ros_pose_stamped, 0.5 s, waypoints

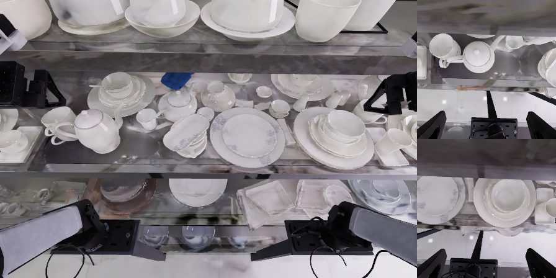R 198 -357 302, 48 2 -88, 4 -100 0, 95. L 192 354 310, 47 0 -88, 2 -100 1, 95. Camera -77 21 566, 58 -1 -81, 0 -100 1
right_pose: {position: {x: 0.1983, y: -0.3574, z: 0.3023}, orientation: {x: -0.969, y: -0.017, z: -0.248, w: 0.005}}
right_gripper: {position: 0.0946}
left_pose: {position: {x: 0.1916, y: 0.3539, z: 0.3095}, orientation: {x: 0.970, y: 0.010, z: 0.241, w: 0.002}}
left_gripper: {position: 0.0946}

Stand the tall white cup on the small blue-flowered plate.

right_pose: {position: {x: 0.2170, y: -0.5140, z: 0.1861}, orientation: {x: -0.901, y: 0.159, z: -0.394, w: -0.084}}
